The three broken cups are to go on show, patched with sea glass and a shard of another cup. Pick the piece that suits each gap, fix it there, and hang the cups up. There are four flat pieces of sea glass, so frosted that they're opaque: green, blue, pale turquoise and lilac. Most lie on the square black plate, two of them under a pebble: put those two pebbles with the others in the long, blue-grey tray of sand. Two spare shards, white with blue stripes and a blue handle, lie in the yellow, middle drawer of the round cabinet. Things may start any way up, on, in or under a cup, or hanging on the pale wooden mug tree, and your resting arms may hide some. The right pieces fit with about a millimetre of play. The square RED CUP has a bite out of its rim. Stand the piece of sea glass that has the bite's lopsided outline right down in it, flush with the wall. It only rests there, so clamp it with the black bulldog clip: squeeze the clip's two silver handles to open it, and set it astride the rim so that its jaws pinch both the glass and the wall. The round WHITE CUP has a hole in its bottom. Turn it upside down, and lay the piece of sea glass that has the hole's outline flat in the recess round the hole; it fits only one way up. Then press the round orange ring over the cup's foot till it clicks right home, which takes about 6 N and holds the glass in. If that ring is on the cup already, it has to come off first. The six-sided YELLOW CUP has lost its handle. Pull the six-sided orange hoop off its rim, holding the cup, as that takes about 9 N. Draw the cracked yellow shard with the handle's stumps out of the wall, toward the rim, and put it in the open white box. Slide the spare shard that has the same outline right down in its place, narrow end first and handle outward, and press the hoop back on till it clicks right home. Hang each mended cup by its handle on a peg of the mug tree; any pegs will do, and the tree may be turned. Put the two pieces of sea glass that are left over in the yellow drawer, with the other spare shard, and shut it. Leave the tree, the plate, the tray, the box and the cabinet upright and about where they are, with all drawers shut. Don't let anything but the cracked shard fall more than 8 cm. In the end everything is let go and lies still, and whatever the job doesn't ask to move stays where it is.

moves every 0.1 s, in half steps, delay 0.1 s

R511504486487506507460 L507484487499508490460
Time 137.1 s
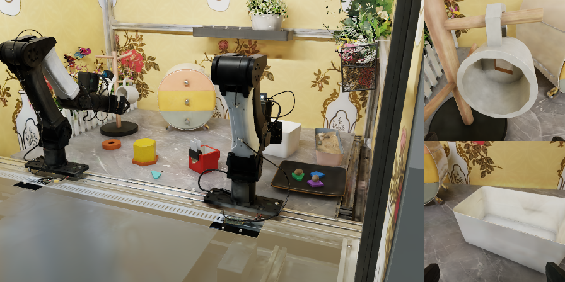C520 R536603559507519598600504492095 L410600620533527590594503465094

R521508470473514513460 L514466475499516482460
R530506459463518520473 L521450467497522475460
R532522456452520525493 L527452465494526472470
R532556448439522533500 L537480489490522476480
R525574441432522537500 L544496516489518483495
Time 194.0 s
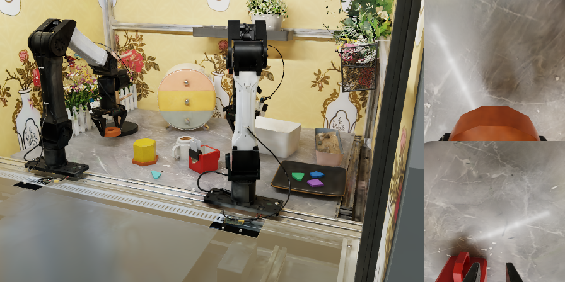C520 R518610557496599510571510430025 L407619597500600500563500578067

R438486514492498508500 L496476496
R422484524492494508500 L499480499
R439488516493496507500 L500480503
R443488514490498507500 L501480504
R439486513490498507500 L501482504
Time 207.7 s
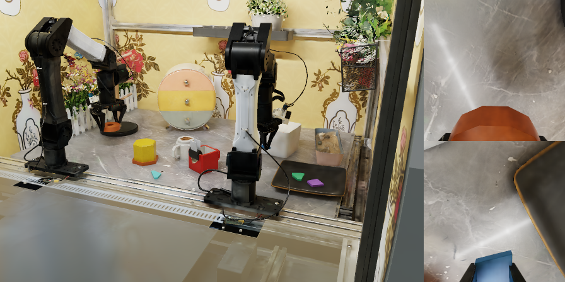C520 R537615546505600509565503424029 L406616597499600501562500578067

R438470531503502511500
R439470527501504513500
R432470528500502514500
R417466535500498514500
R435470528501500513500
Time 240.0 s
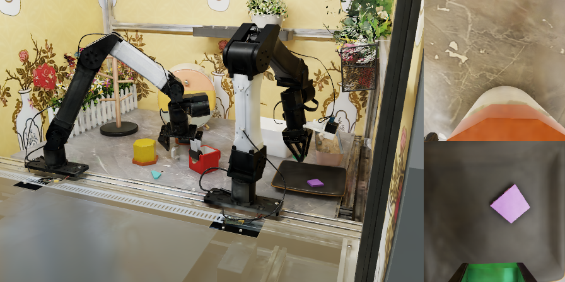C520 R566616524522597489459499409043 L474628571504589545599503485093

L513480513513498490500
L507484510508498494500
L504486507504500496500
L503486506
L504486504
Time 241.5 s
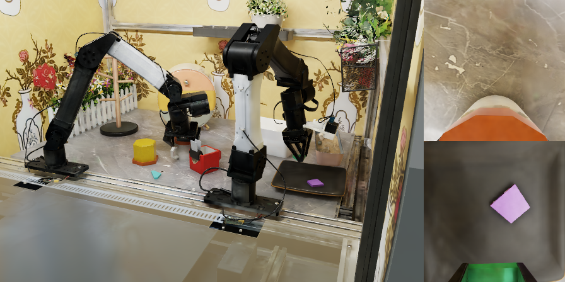C520 R566616524522597489459499409043 L476626572507586550599500486069

L500500500500500500489
L497472503500500503490
L494442506499502504490
L479424524499512516490
L469416542497522523490
L452438559494530531490
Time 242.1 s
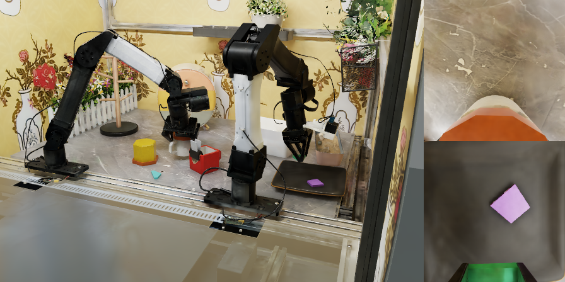C520 R566616524522597489459499409043 L474618574505587550598505482069

L442466564493536541490
L439484558490540547490
L443488551489542545490
L448486552487544544490
L448486552489544542490
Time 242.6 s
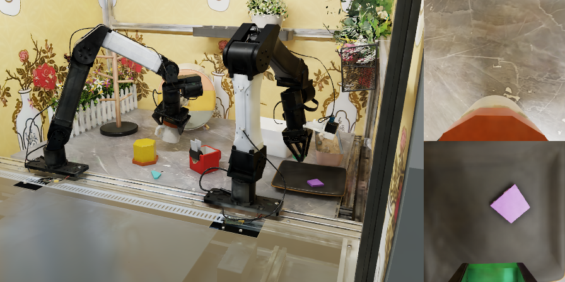C520 R566616524522597489459499409043 L460615588489588546587531461069

L446484551489544542490
L446484548489544542490
L443482548492542542490
L441480551493542544490
L438478551494542542490
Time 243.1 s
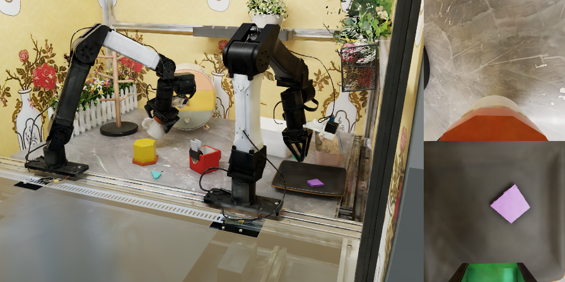C520 R566616524522597489459499409043 L449614597478587544567546442069

L434478550496542544490
L428478544494542545490
L422482538494542548490
L421484534494542548490
L419484533494540548490
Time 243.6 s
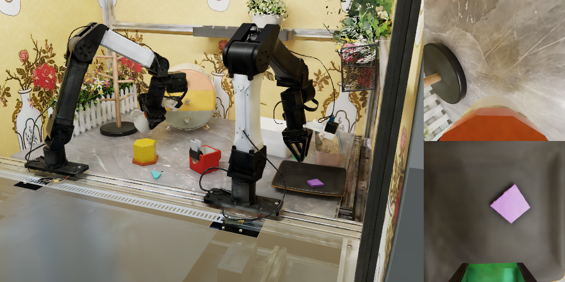C520 R566616524522597489459499409043 L436612604467582546537556426069

L422482533494540545490
L425480535496540544490
L425480533497540542490
L425482530497542542490
L425482527499542544490
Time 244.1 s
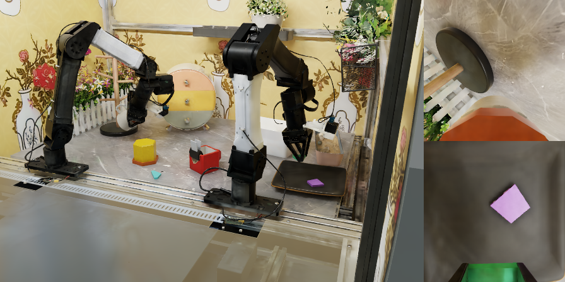C520 R566616524522597489459499409043 L419611608457575551503557418069

L425482527499540544490
L426480526499540544490
L426480526499540544490
L426480523499540544490
L431480524500538542490
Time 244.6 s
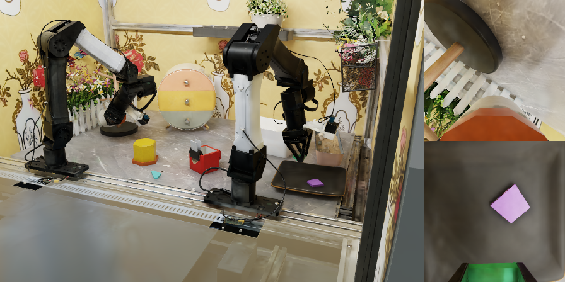C520 R566616524522597489459499409043 L401609609451565558469549419069

L456482524501530533490
L466482525503526528490
L472484525503524525490
L465486521501522524490
L470484518503518520490
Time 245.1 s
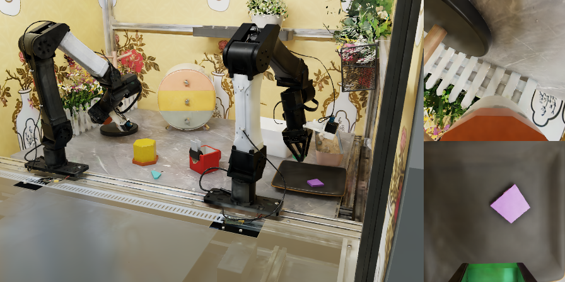C520 R566616524522597489459499409043 L390608609450558565446538425069

L486486528504516516490
L497488534506512511490
L501492535504510510490
L501494535506508508490
L501498533504508510490
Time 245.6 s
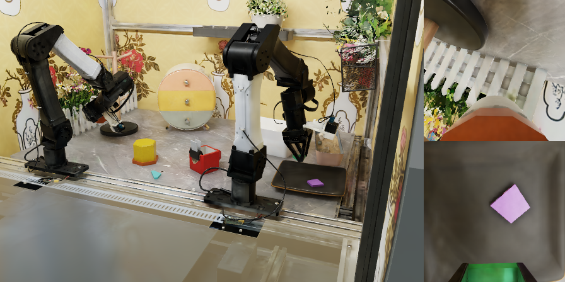C520 R566616524522597489459499409043 L388607613451555568439534429069

L500500531503506508490
L501500527503504506490
L501500521
L503500517
L503502514
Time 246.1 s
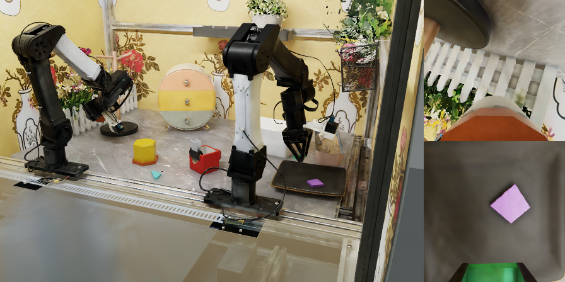C520 R566616524522597489459499409043 L388607615452553570435531431069

L501502513
L500504511
L500502508
L501498507
L501498504
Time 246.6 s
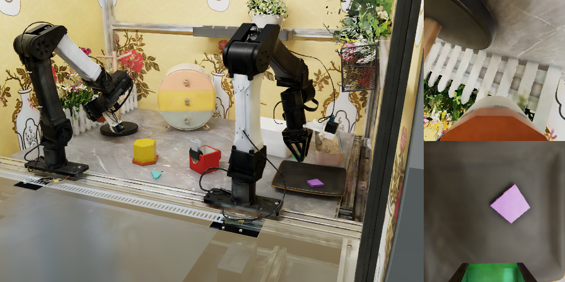C520 R566616524522597489459499409043 L388607616452552570435532431069

hold
hold
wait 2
L500498508501498501490
L503500517
L503498517
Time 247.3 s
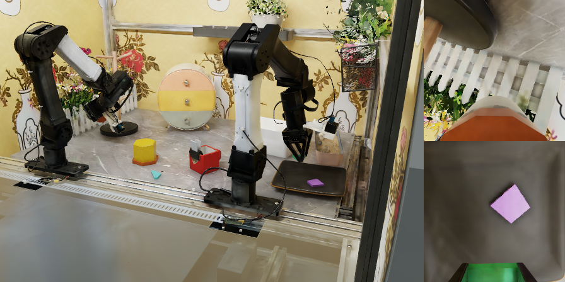C520 R566616524522597489459499409043 L388609617450552569435531430069

L506492514
L510484513506500497490
L508484511506500497490
L508484511506500497490
L508486508
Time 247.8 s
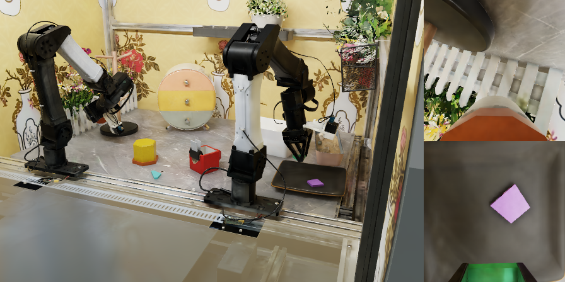C520 R566616524522597489459499409043 L388608618450552569436531430069

L511490514
L513496516
L513502518
L511504517
L511502517
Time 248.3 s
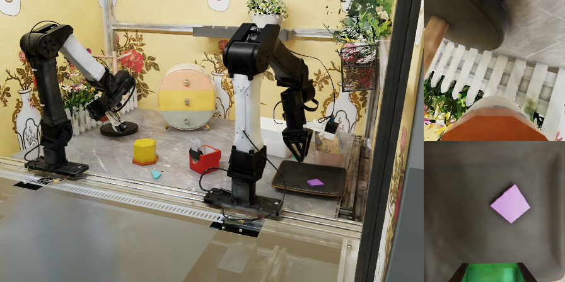C520 R566616524522597489459499409043 L389608621450551570436532430069

L513502518
L514504520
L514504520
L513504518
L507502513
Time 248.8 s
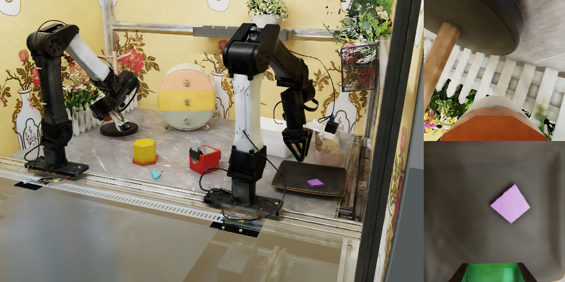C520 R566616524522597489459499409043 L392609624450551570436532431069

L507502513
L507502513
L510504516
L508504514
L504504510
